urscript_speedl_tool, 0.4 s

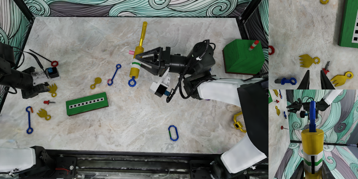R 10 467 323, -99 -7 10, 5 -99 -16, 28. L -361 613 299, 24 94 23, 33 15 -93, 19. Camera 698, -2 91 42, 100 2 0

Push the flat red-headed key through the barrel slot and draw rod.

speedl(in_tool([0.000, 0.000, 0.000, 0.00, 0.00, 0.00]), a=5) # right
rq_move(255) # right
speedl(in_tool([-0.051, 0.003, 0.000, -0.13, -0.15, 0.26]), a=5) # left
rq_move(198) # left
